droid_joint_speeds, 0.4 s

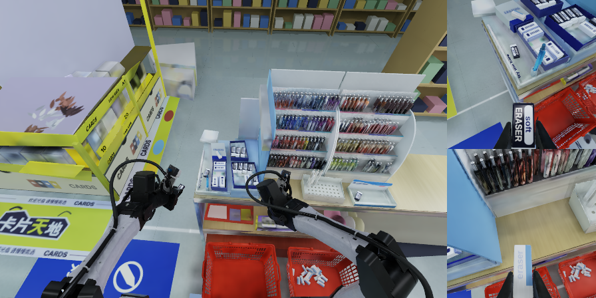R joints 34 92 59 -18 39 44, 387 -173 142, 76 -23 -61, -36 -93 -9, 16. L joints -6 76 54 -20 21 17, 372 214 186, 66 -42 -62, -53 -85 1, 20. Camera -62 42 892, 68 -1 -74, -1 -100 0

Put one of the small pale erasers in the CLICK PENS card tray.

[-0.93, -0.35, -0.43, 0.32, -0.76, -0.86, 0.98, 0.00, 0.00, 0.00, 0.00, 0.00, 0.00, 0.90]
